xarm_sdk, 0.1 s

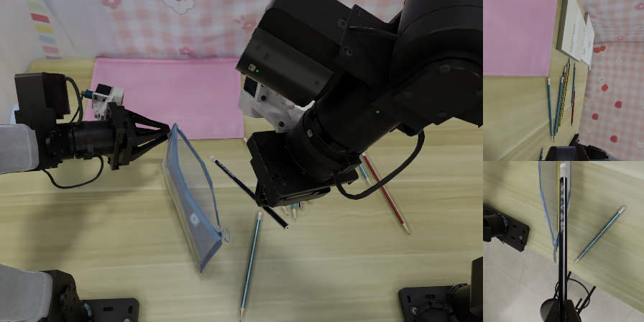R 106 20 241, -4 39 -92, 32 -87 -38, 6. L 297 179 100, 34 -86 -38, 15 -34 93, 16. Camera -52 59 596, 50 -3 -87, -4 -100 1
right.set_servo_cartesian([106.2, 20.1, 240.5, -157.7, -5.3, 18.3])
right.set_gripper_position(58)
left.set_servo_cartesian([296.5, 178.9, 99.7, 112.1, 0.8, 22.1])
left.set_gripper_position(145)

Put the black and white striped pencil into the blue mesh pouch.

right.set_servo_cartesian([100.5, 28.6, 237.2, -158.0, -3.4, 18.4])
right.set_gripper_position(0)
left.set_servo_cartesian([296.6, 178.9, 99.8, 112.2, 0.8, 22.1])
left.set_gripper_position(0)
